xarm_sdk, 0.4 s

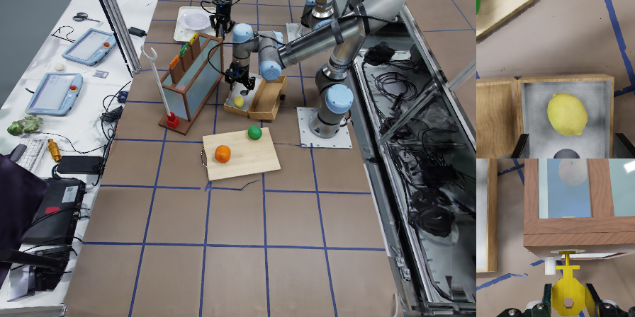R 540 -61 192, 13 32 -94, 93 -38 0, 35. L 432 251 123, 0 0 -100, 94 -34 0, 79. Camera 457 1128 1017, -2 -49 -87, -100 -2 4
right.set_servo_cartesian([540.2, -60.5, 192.0, -179.8, -20.1, 67.8])
right.set_gripper_position(340)
left.set_servo_cartesian([432.5, 251.5, 122.6, 180.0, 0.0, 70.3])
left.set_gripper_position(765)

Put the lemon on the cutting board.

right.set_servo_cartesian([545.8, -46.7, 191.8, -179.8, -20.2, 67.8])
right.set_gripper_position(0)
left.set_servo_cartesian([432.9, 250.5, 47.7, 180.0, 0.0, 70.8])
left.set_gripper_position(771)
